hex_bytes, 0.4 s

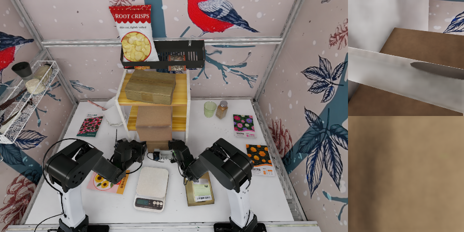R -24 823 516, -37 42 83, 0 -89 45, 46. L -151 818 519, 43 36 83, 13 -93 34, 0. Camera 876, -1 76 65, 100 1 0

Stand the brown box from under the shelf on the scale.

8C77F55AE81877181F7F86FF7D45AB8ED6F7933FFF
